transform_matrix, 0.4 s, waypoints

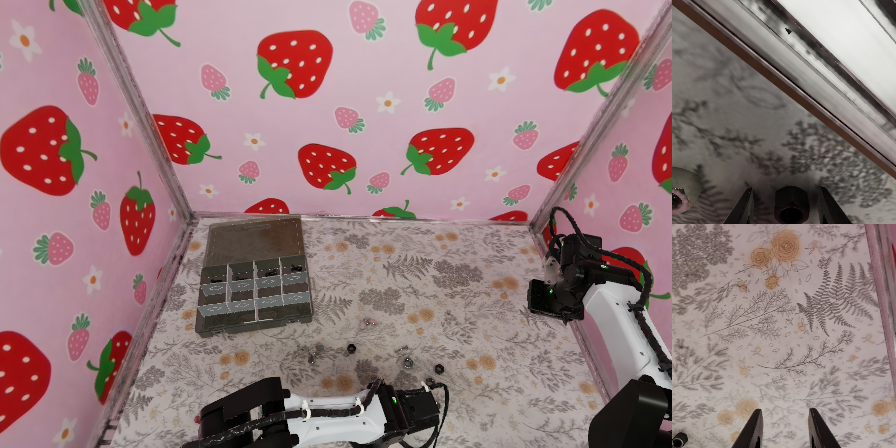R 357 -394 161, 31 -8 -95, -25 -97 0, 31. L 103 -22 14, 0 -1 -100, -63 78 -1, 43. Camera -55 53 890, 67 2 -75, 3 -100 0
right matrix: 0.917 -0.246 0.315 0.357 -0.231 -0.969 -0.084 -0.394 0.326 0.004 -0.945 0.161; gripper: 0.031
left matrix: -0.780 -0.626 0.002 0.103 -0.626 0.780 -0.008 -0.022 0.003 -0.007 -1.000 0.014; gripper: 0.043

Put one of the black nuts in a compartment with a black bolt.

right matrix: 0.916 -0.246 0.317 0.357 -0.231 -0.969 -0.084 -0.394 0.328 0.004 -0.945 0.161
left matrix: -0.779 -0.627 0.002 0.103 -0.627 0.779 -0.006 -0.022 0.002 -0.006 -1.000 0.015; gripper: 0.000
